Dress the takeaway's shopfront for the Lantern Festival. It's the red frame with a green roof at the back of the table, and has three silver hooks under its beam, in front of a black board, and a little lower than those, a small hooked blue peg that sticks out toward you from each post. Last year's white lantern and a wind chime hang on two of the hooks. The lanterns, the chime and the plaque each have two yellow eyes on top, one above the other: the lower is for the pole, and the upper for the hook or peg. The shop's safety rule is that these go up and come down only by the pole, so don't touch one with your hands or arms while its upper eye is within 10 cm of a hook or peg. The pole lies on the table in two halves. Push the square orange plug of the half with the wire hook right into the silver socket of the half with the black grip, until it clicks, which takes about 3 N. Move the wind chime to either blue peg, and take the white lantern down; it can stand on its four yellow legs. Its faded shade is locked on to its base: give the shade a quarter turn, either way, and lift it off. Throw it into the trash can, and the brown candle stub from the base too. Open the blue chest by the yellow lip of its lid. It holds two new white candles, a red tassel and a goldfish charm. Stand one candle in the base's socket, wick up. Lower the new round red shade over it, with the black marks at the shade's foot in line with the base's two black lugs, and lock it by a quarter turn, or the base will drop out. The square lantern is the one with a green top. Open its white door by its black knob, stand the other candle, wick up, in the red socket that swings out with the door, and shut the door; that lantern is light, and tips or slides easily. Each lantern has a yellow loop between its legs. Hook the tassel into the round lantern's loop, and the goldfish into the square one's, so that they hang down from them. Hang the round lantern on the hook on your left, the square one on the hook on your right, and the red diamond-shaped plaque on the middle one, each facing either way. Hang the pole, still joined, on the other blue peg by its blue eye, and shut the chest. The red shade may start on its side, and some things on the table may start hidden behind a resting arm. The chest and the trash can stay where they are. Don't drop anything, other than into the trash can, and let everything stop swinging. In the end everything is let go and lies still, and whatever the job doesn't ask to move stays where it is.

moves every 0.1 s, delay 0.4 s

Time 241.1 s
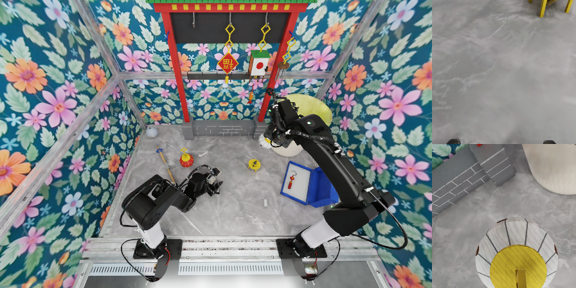C551 R566621363514575565586523455005 L502690342568545558565501424050

R551450544525498482495 L444475489493527496495
R550468551518497480495 L447470494492526495500
R547484557512497479495 L454467505487524492500
R544497562507498479495 L456461517484521490500
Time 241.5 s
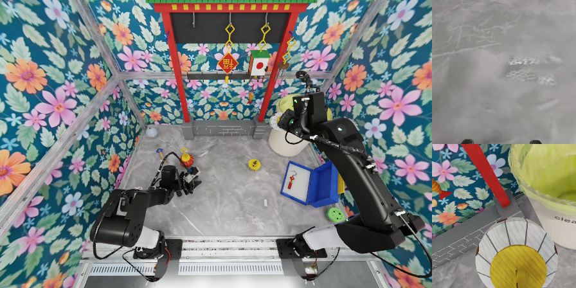C551 R576599367515552584589529466005 L475687340573551545552502414034

R541502561505498480495 L460452532487518489500
R540496556506498482495 L463447543491516489500
R532486540508498487495 L473457538493511490500
R523479528510499492495 L483471528495507490500
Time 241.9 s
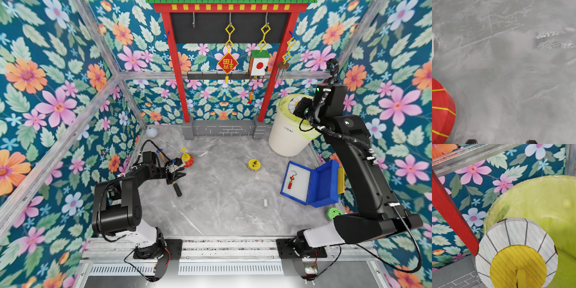C551 R594594381527538589592516465005 L457679348577555533536505407031

R511475514511498495495 L498488502491503489500
R504473508511498497495 L504496491489501489500
R502475505510498499495 L506500488489500489500
R502478504509498499495 L504500492491499490500
